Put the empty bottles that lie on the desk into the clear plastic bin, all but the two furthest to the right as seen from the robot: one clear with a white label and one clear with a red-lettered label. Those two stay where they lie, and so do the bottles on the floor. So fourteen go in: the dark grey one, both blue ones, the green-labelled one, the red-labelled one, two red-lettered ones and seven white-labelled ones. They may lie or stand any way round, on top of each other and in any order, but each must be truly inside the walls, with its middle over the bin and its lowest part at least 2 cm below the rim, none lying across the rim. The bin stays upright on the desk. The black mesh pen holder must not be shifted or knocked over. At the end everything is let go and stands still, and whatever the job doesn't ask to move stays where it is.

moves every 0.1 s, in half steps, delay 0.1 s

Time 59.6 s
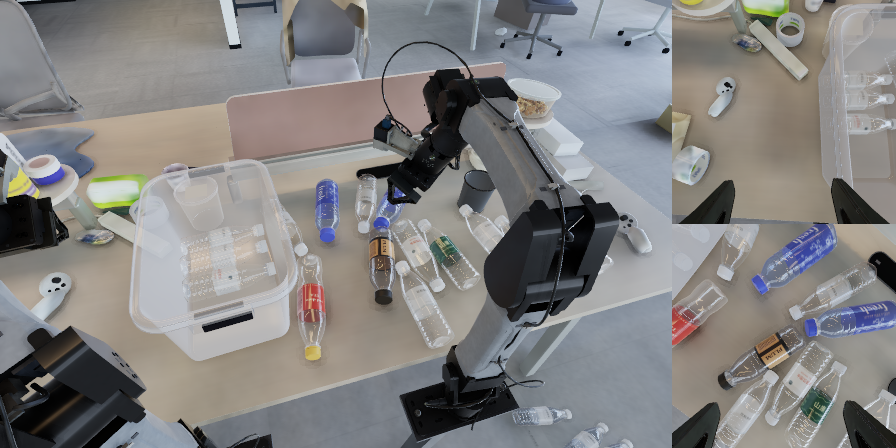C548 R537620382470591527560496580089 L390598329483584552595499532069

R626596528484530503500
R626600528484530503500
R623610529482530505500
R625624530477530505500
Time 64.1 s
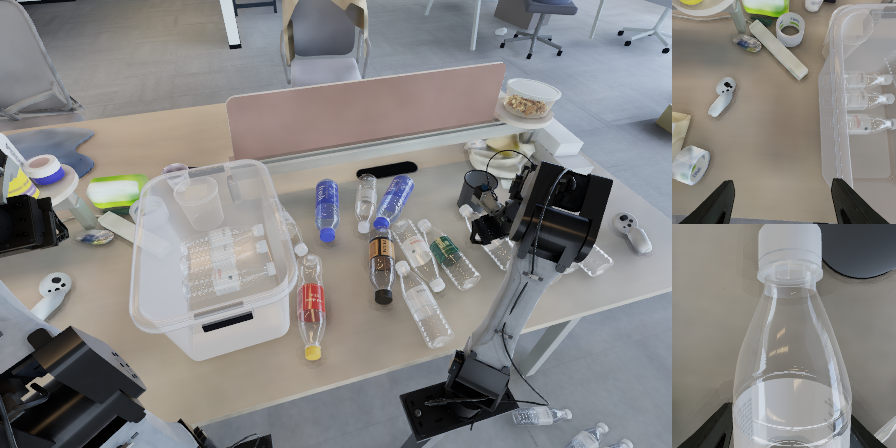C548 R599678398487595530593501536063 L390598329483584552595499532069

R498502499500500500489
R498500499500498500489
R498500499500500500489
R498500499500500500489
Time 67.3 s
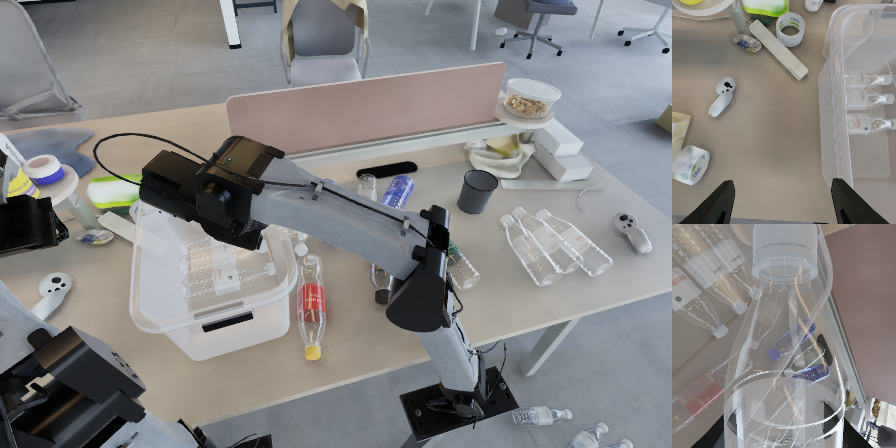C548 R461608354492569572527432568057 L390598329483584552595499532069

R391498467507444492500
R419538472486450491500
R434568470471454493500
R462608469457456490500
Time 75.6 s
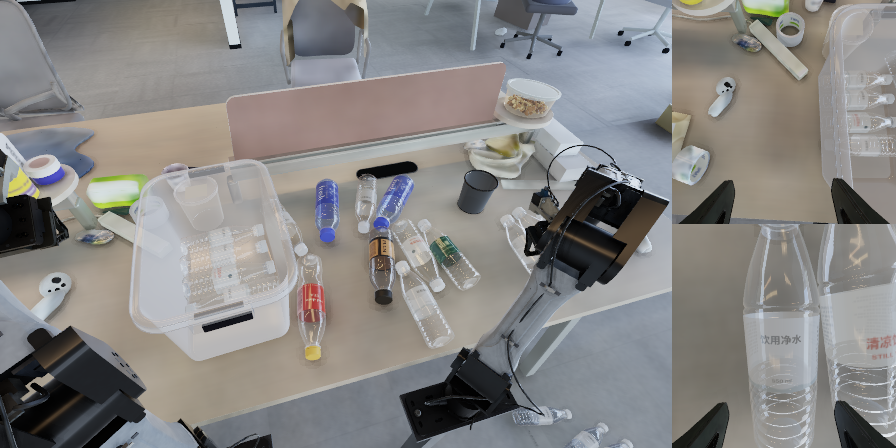C548 R624665376498599517599499517076 L390598329483584552595499532069

R489550490496498505500
R487550487494498506500
R487550487494498506500
R487550489494498506500
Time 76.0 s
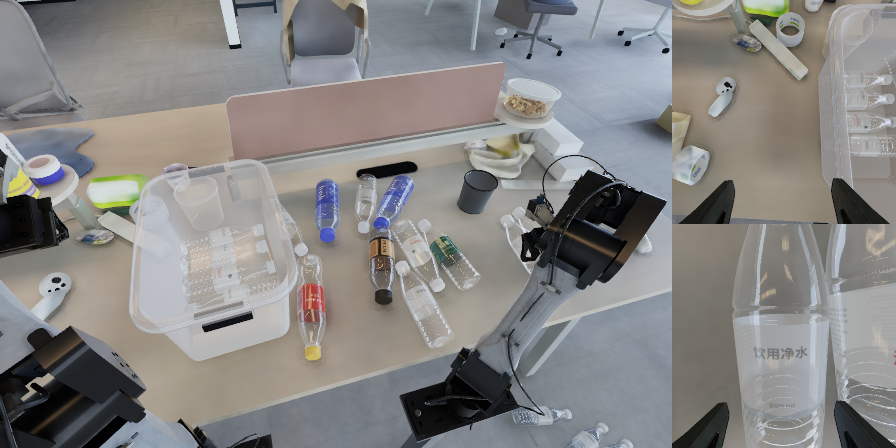C548 R625671376498599517599499517076 L390598329483584552595499532070

R487548489496498505500
R487536489496498505500
R487526487494498506500
R489520490496498505494
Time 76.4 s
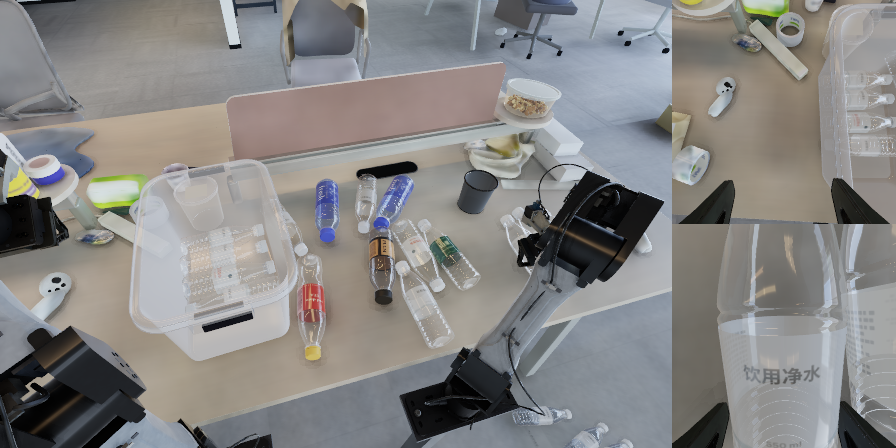C548 R624675376498599517599499517076 L390598329483584552595499532070

R489518490496498505494
R489516490496498505489
R489516490496498505489
R490514493496498505489
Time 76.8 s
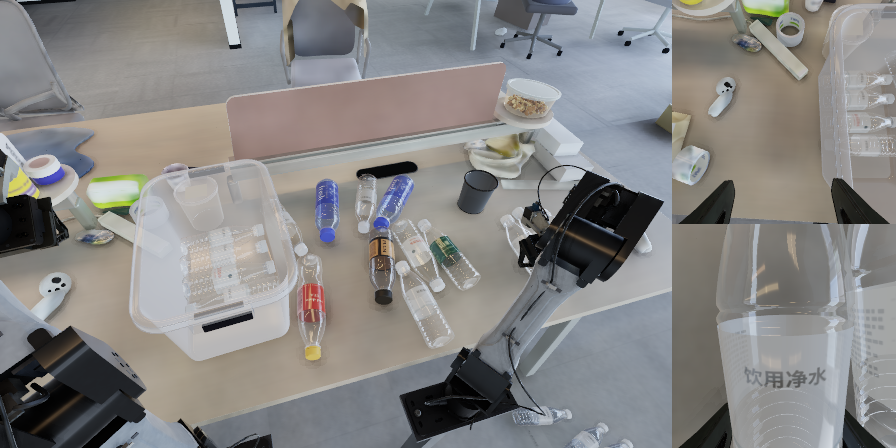C548 R624676375497599516599500517062 L390598329483584552595499532070

R491512495497498503489
R493508496499498504489
R495508496499498504489
R495508496499498504489
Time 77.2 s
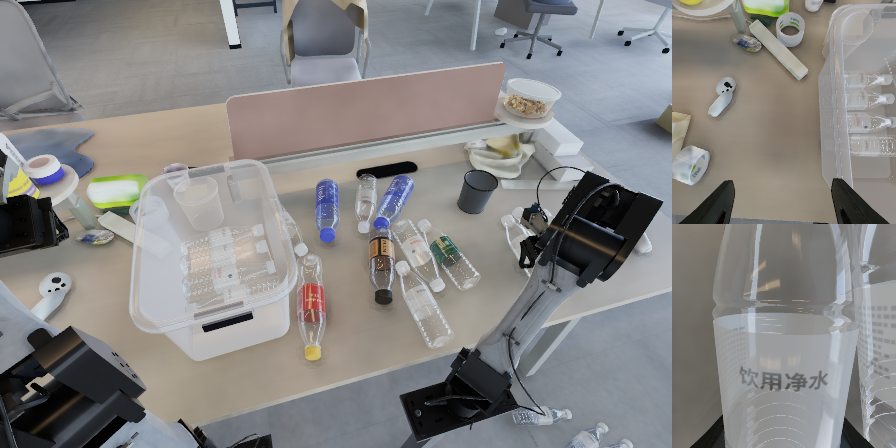C548 R624677375497599516599500517057 L390598329483584552595499532070

R492506498499498504494
R494506498499500504494
R494506498499500502494
R494506498499500502504
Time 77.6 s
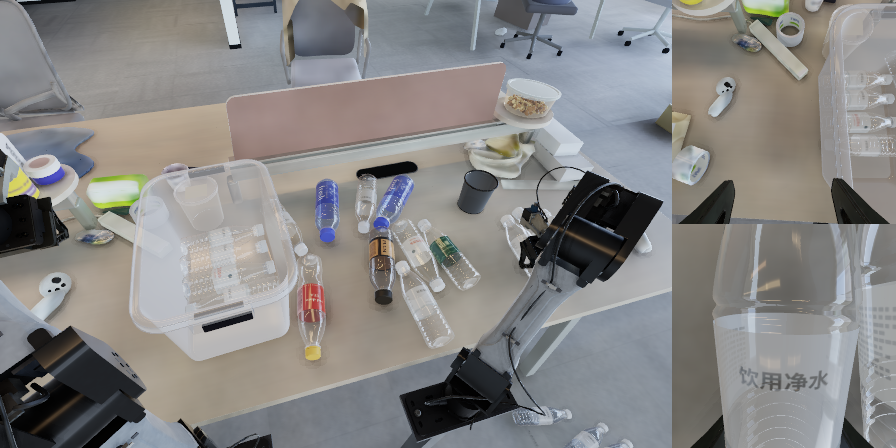C548 R624677375497599516598500518057 L390598329483584552595499532070

R495506496
R495506496
R495506496
R495506496
R495506496
R495506496
R495506496
R497506497
R487478496
R479450493
R449410488502494501500
R428372489508488494500
R406344497519480485500
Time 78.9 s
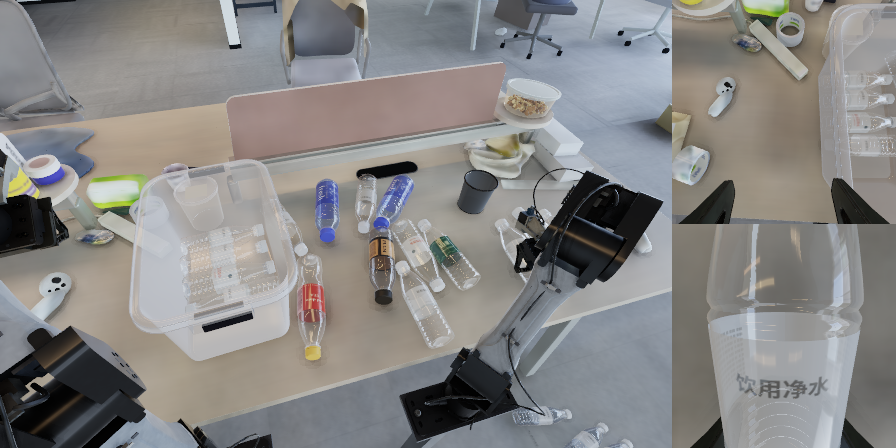C548 R617675370489599509598509519057 L390598329483584552595499532070

R398332505527476481500
R384346496528476484500
R375364489525474487500
R369376483524476491500
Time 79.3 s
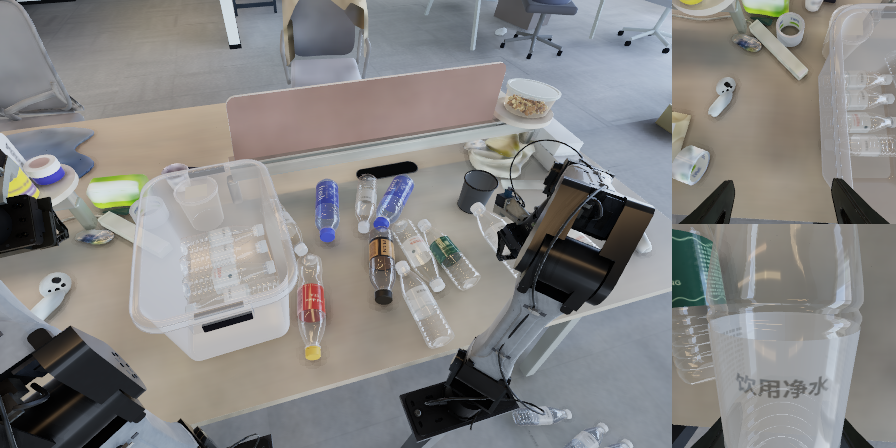C548 R597656367490599513594505534057 L390598329483584552595499532070

R366380484525476493500
R365384482527478494500
R364388479527478496500
R361392476526478498500
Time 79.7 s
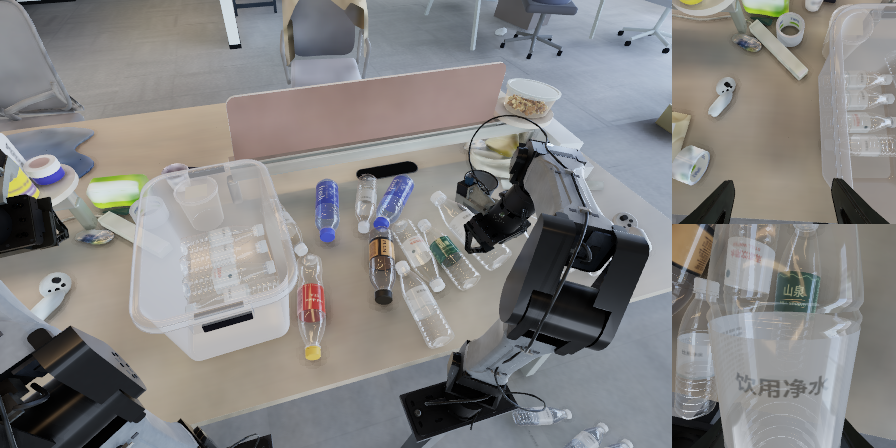C548 R573642363488598516586502552057 L390598329483584552595499532070

R361392476525480500500
R362388479527482500500
R363382481531484502500
R366382480532486504500
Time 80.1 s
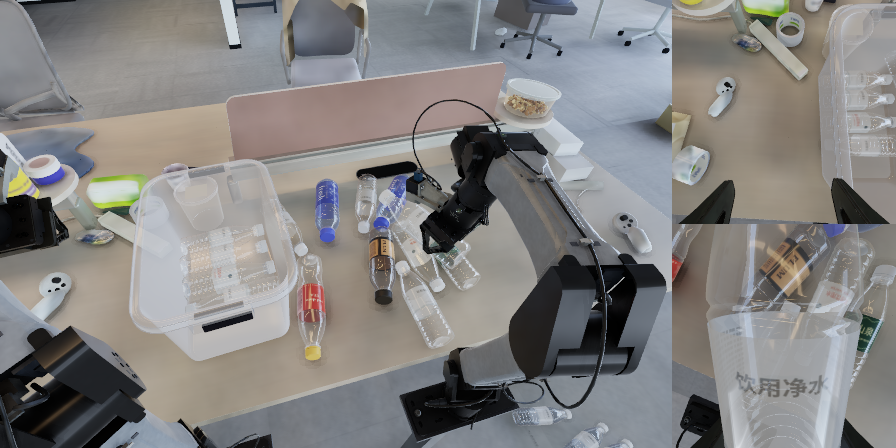C548 R546632356483597515573503568057 L390598329483584552595499532070

R366384478531486508500
R367388476530486510500
R364394479528486511500
R362404479524484512500
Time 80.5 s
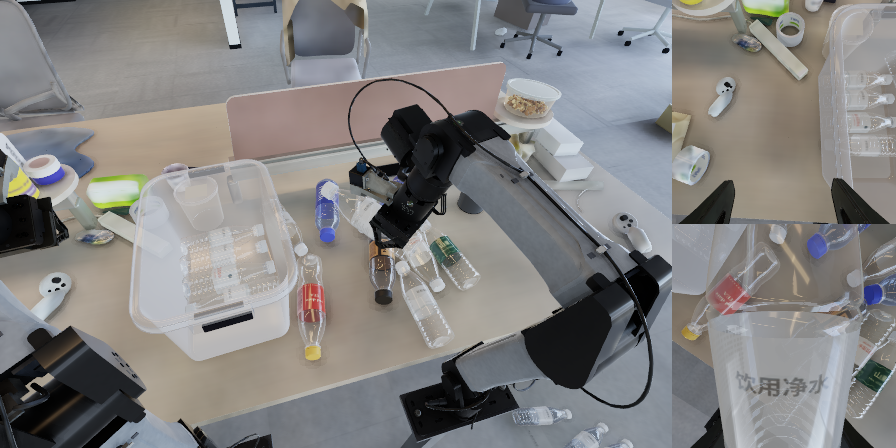C548 R521619350476596518558499582057 L390598329483584552595499532070

R362406479522484516500
R360408478521480519500
R359408476520478521500
R355418474518472523500
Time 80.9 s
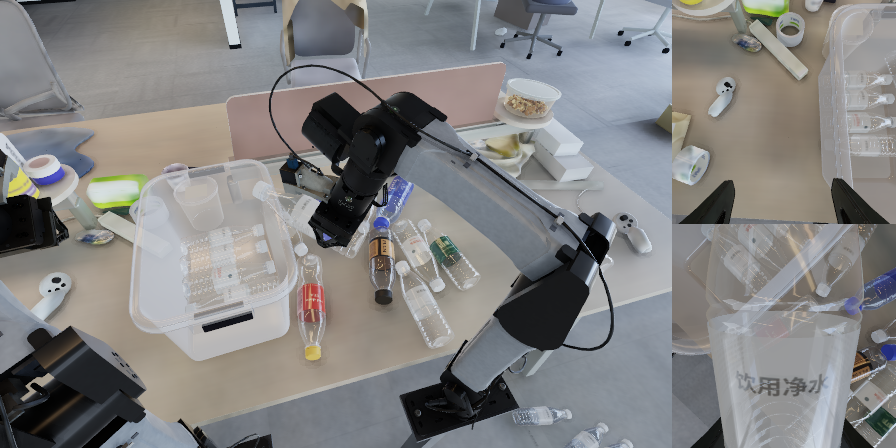C548 R494612345469594516542498591057 L390598329483584552595499532070

R353426474515466524500
R361446476509460524500
R366462474503454524500
R393492474496450520500
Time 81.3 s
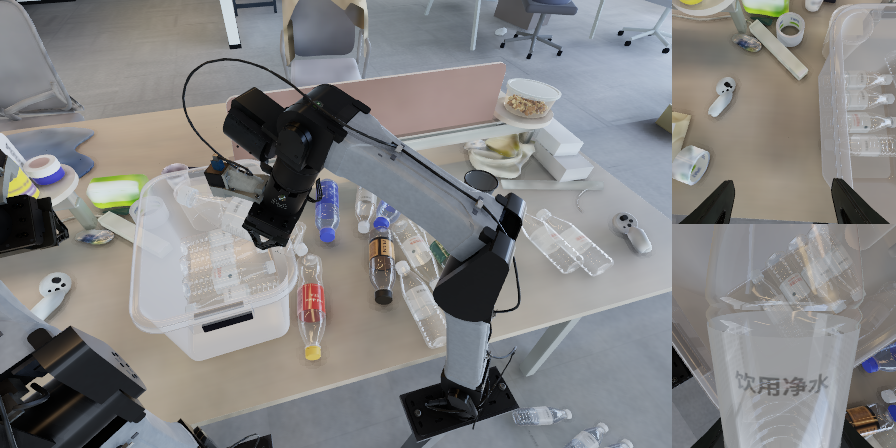C548 R469609341461592510523499597057 L390598329483584552595499532070

R414512474491448516500
R443548480486446506500
R461572485483444501500
R485596489485448493500
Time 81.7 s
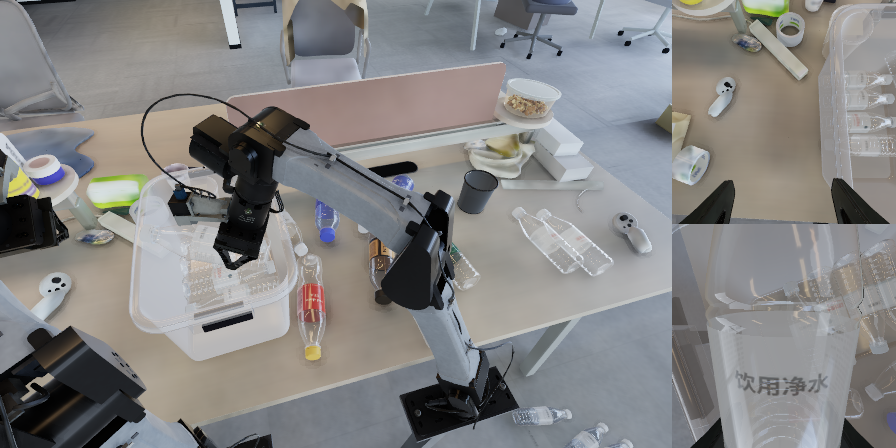C548 R455623338464593489498511599057 L390598329483584552595499532070

R504612495487454487500
R512618502492462485500
R511620506496468486500
R511604506501474490500
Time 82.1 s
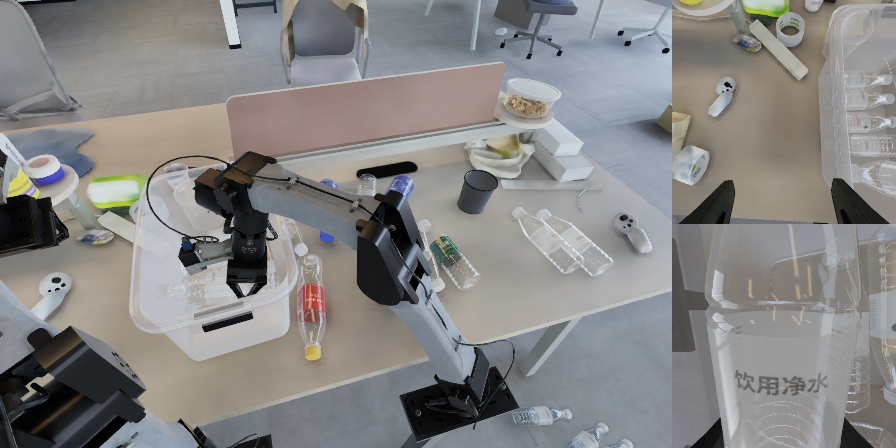C548 R457648335483594471478525594057 L390598329483584552595499532070

R508588507504480493500
R503558509507486498500
R498538512510490501500
R494520513511492504500
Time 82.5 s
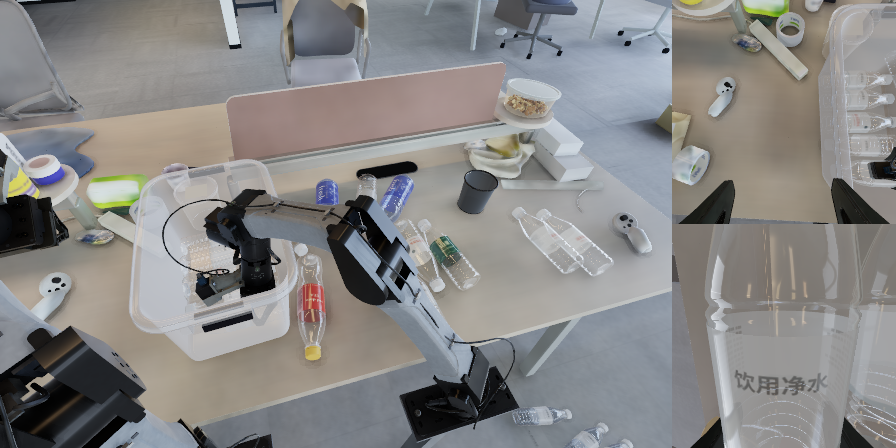C548 R460668334495594465471532590057 L390598329483584552595499532070

R496512513511494504500
R495500515511496504514
R494492517511498504513
R493486517511498504508
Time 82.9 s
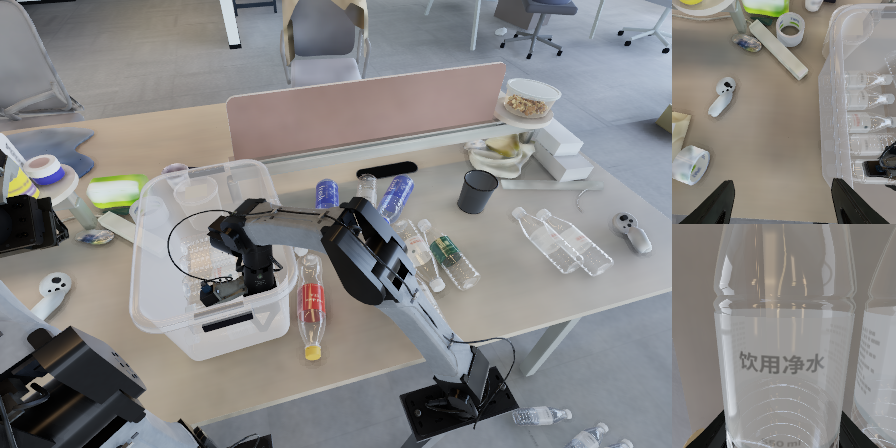C548 R461672333496594465470532590065 L390598329483584552595499532070

R490480518511498506500
R488480517511500506500
R488480517513500506500
R488480517511500506500
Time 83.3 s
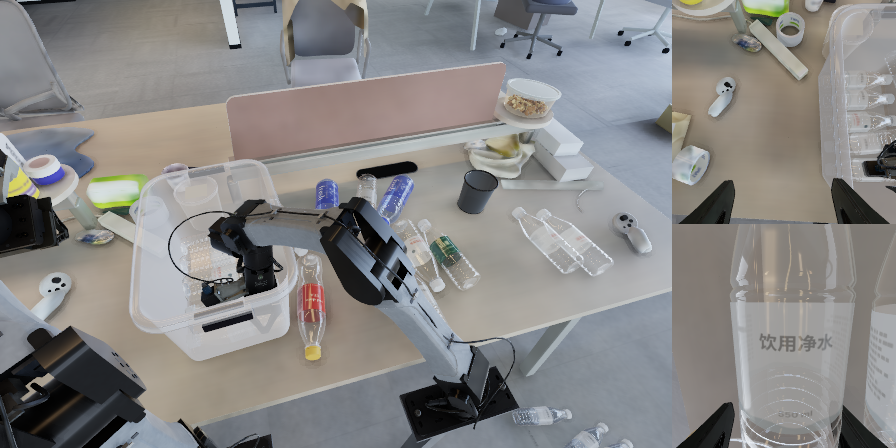C548 R461672334497594465470532590069 L390598329483584552595499532070

R487478515508500507500
R486478510506500506500
R487480506504500508500
R492484504503500505500
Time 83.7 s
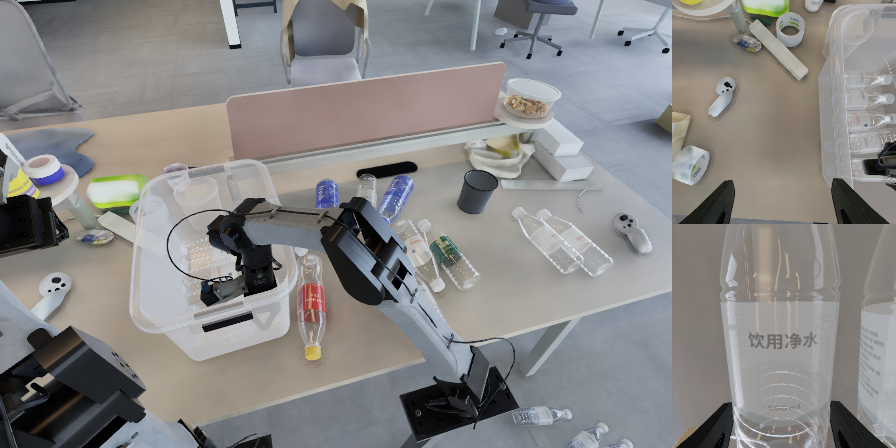C548 R460672335497595468469529591069 L390598329483584552595499532070

R495486503
R495486503
R496488501
R498490499
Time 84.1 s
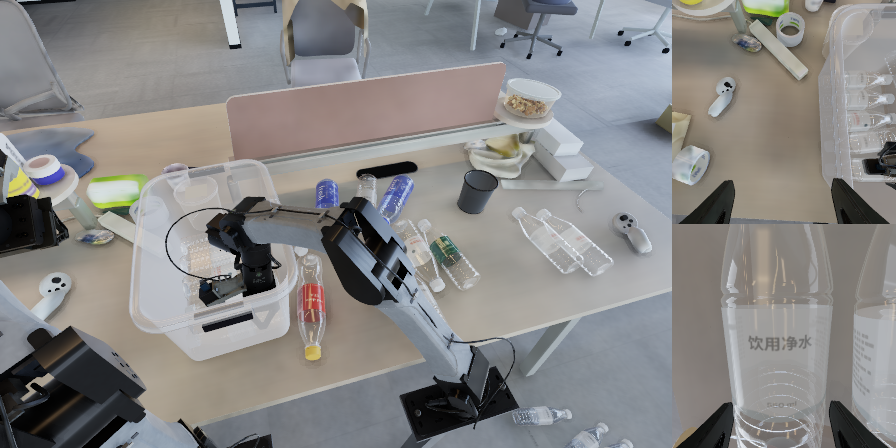C548 R460671336496595469469528591069 L390598329483584552595499532070

R498490499
R500492500
R500492500
R501494498
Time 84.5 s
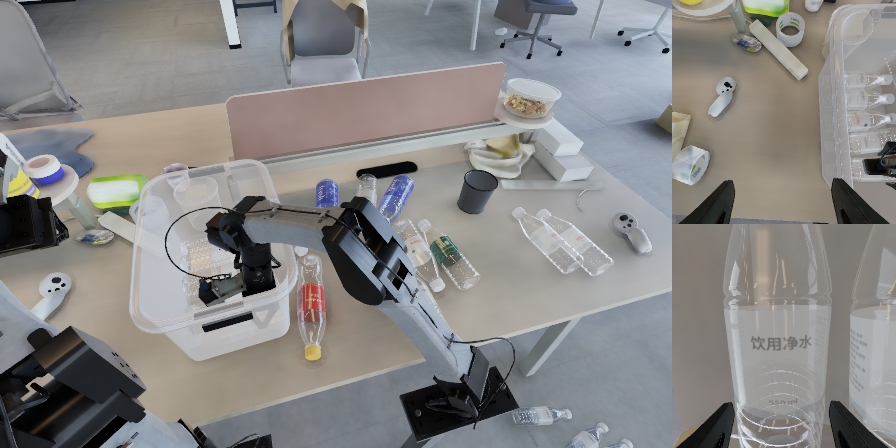C548 R460670336495595469469528591069 L390598329483584552595499532070

hold
hold
hold
hold
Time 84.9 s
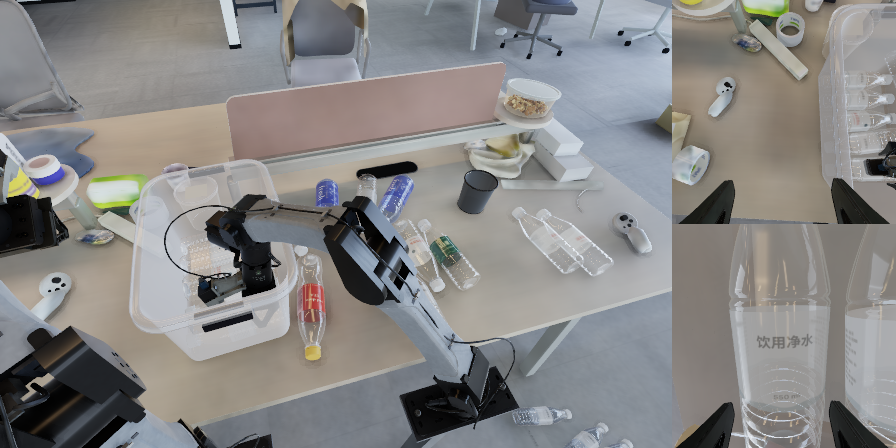C548 R459670336494595470469527591069 L390598329483584552595499532070

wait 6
R498474506502502501500
R494444513503502503500
R484394529515506511500
R477358539525508519500
R485336546534512524500
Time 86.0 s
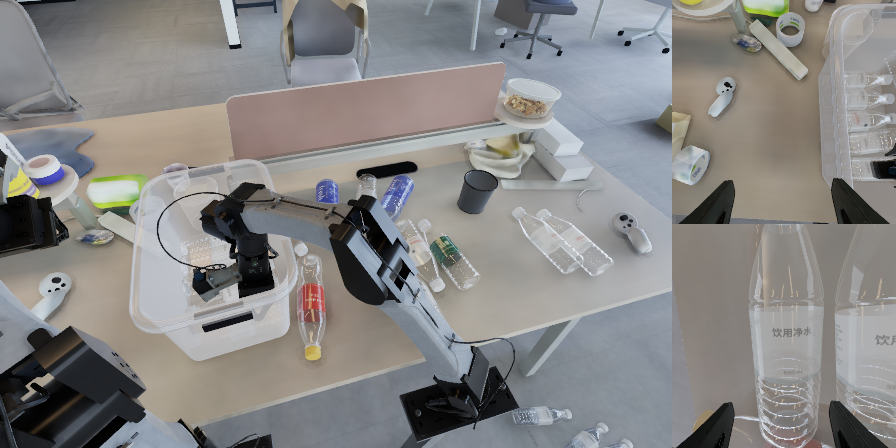C548 R458660337492596472469525592069 L390598329483584552595499532070

R490326549540516527500
R515332551540522526518
R535344553538528525518
R569370560534536519508
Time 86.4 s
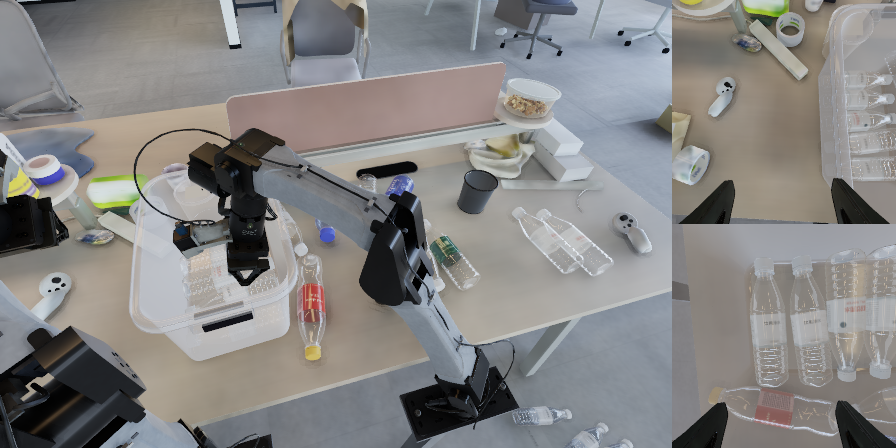C548 R457631342475596491472501596082 L390598329483584552595499532070

R594390568528544517500
R628432573520554511500
R642468573511560506500
R658512572502562501500
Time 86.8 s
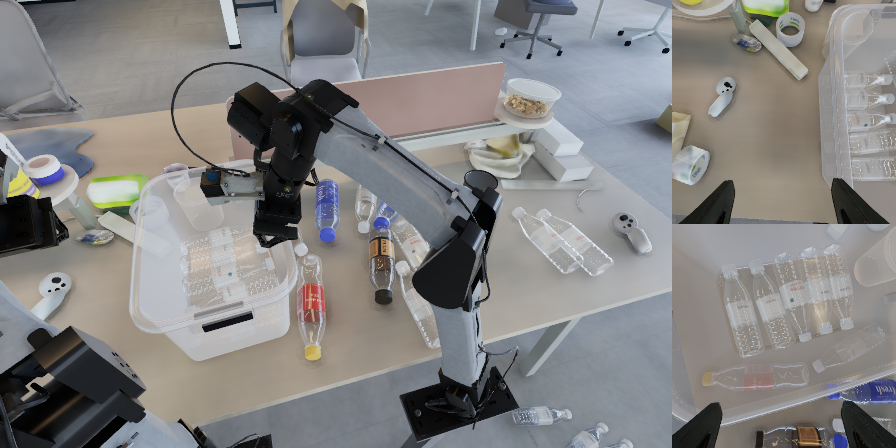C548 R476610352462591514497484599086 L390598329483584552595499532070

R658536570496564501500
R658560565492562499500
R653572560490560499500
R648582556489558501500
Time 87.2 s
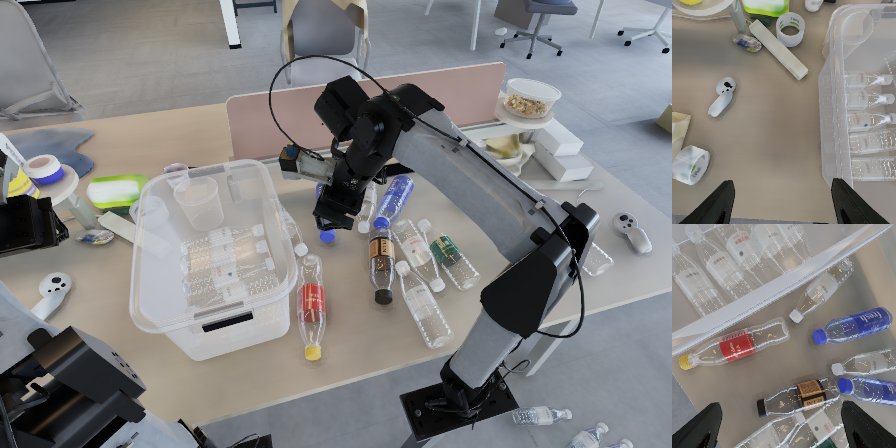C548 R500613361465590525527484595086 L390598329483584552595499532070

R645588551487556502500
R641592545486554506500
R637594544487552508500
R636596542487550508500
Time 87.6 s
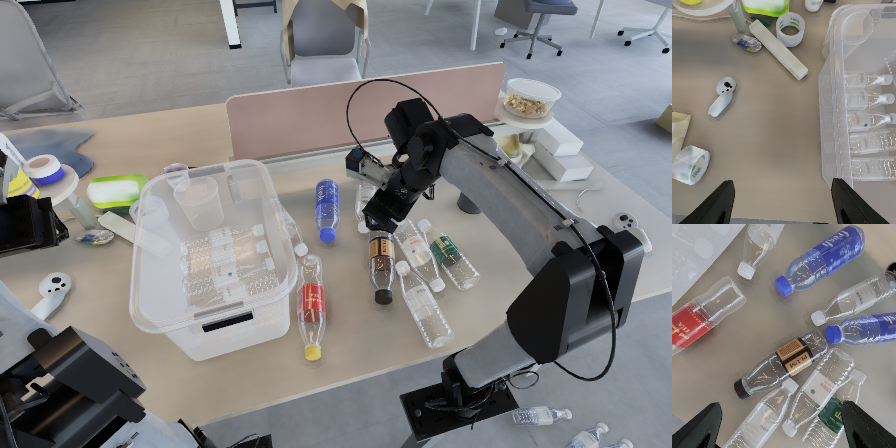C548 R525626370473591532557488581086 L390598329483584552595499532070

R635600539487548508500
R633602537486546510500
R631604536486546510500
R619606534486540512500
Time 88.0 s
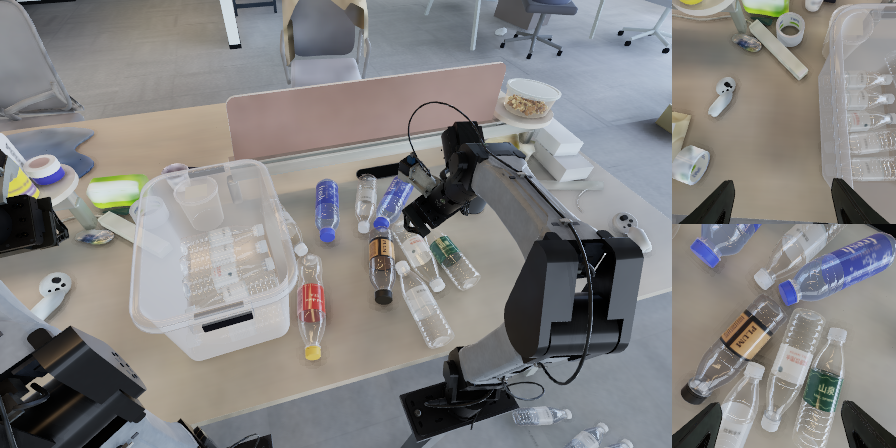C548 R549638378480590539579492560086 L390598329483584552595499532070

R608608529484538512500
R584594519486530512500
R565580513486524510500
R533558502489514509500
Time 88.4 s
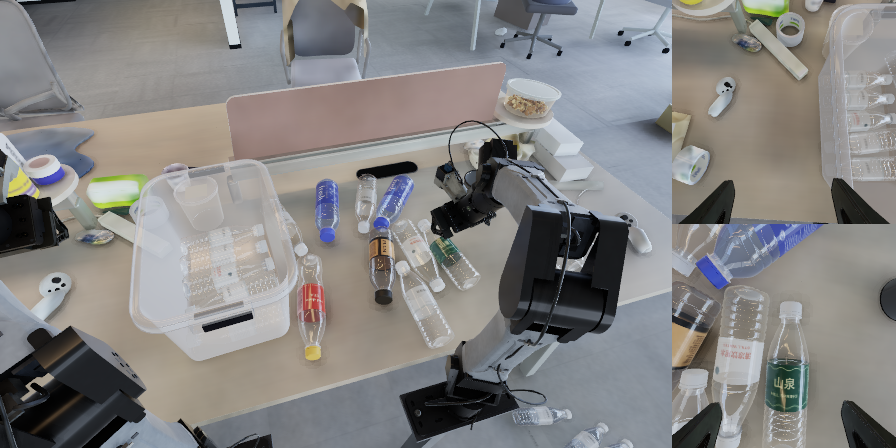C548 R567650384485590540590496543086 L390598329483584552595499532070

R513544498489508509500
R502536494489504507500
R503534497489504507500
R504534495490504505500
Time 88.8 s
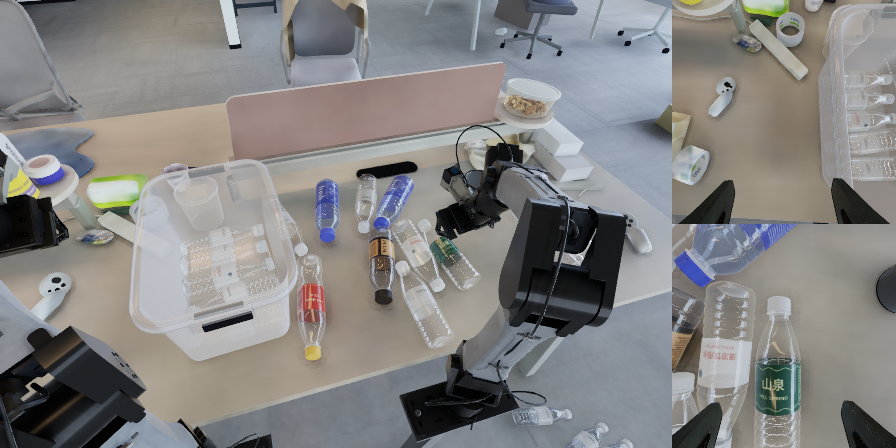C548 R570652385485590540592497540086 L390598329483584552595499532070

R504534495490504505500
R503526497492504504500
R501518496
R501510498
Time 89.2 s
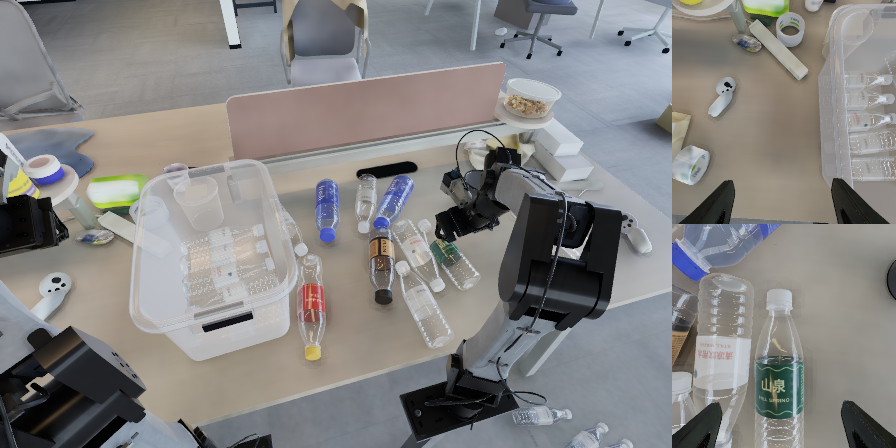C548 R570656385484592537592500539086 L390598329483584552595499532070

R501504498
hold
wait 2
R496520499500500500494
R492538498500500500494
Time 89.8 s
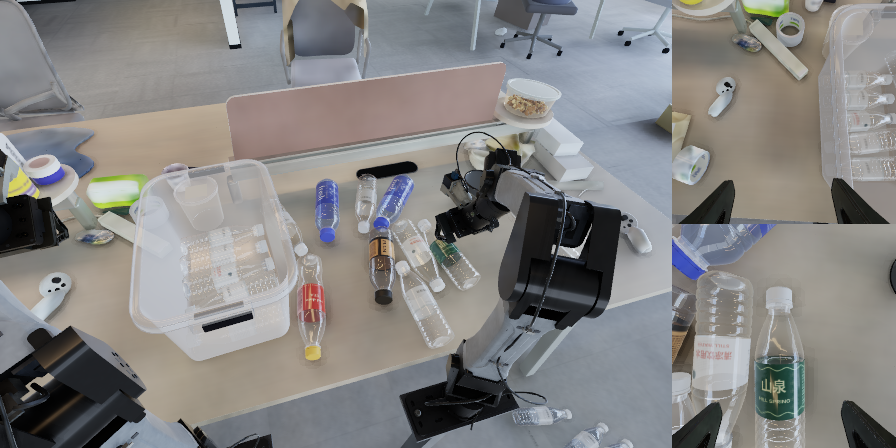C548 R570656385484591537592501538085 L390598329483584552595499532070

R494556494497500501489
R496562494496500501492
R497562497
R499560497
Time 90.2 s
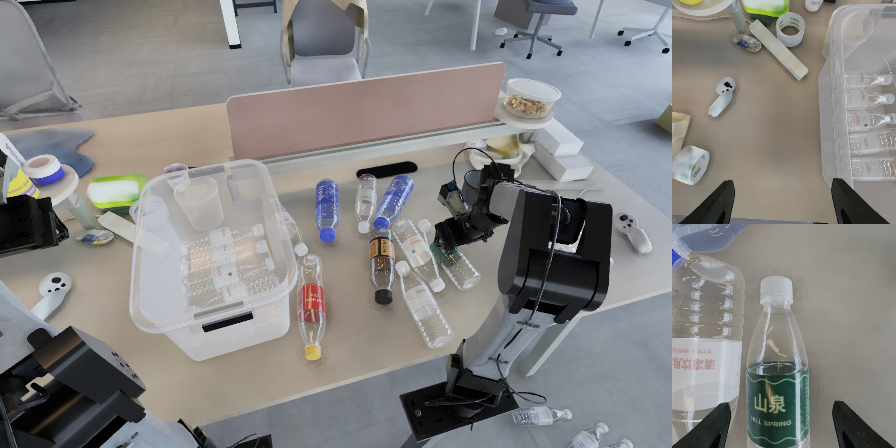C548 R570665385484591538593501538074 L390598329483584552595499532070

R499556497
R499552496
R499542496
R501534498
